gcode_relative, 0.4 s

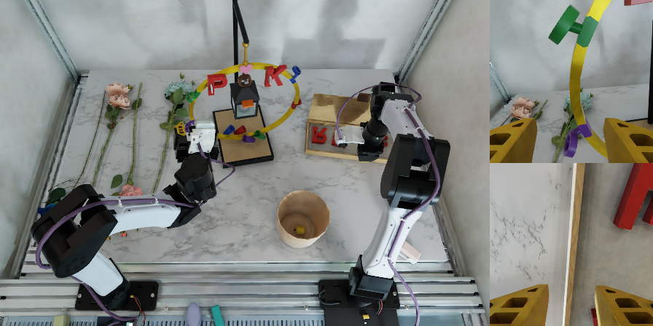R 401 -372 52, 8 0 -100, 100 -7 7, 31. L 363 113 234, 98 20 3, 20 -95 -22, 45. Camera -158 -9 950, 50 -1 -87, -1 -100 1

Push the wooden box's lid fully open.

T1 G91 G1 X43.1 Y3.1 Z65.5 A-1.9 B-18.7 C-3.6 S30.2
T2 G91 G1 X0.0 Y0.0 Z0.0 A0.0 B0.0 C0.0 S44.0
